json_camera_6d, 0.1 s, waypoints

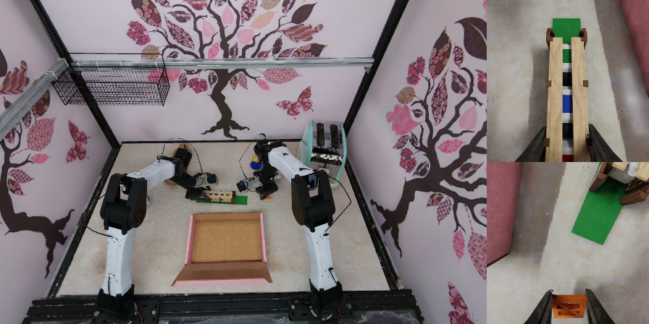R 71 131 976, -16 71 69, -34 -69 64, 34. L -145 139 1005, 64 53 56, -5 76 -65, 39. Camera 879, 0 -65 -76
{"right": {"position": [0.071, 0.131, 0.976], "rotation": [-0.926, 0.132, -0.355, -0.342, -0.692, 0.636], "gripper": 0.034}, "left": {"position": [-0.145, 0.139, 1.005], "rotation": [0.763, -0.390, -0.516, -0.054, 0.756, -0.652], "gripper": 0.039}}

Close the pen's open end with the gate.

{"right": {"position": [0.044, 0.107, 0.955], "rotation": [-0.856, -0.168, -0.489, -0.222, -0.735, 0.640], "gripper": 0.022}, "left": {"position": [-0.144, 0.138, 1.005], "rotation": [0.768, -0.393, -0.506, -0.046, 0.754, -0.655], "gripper": 0.020}}
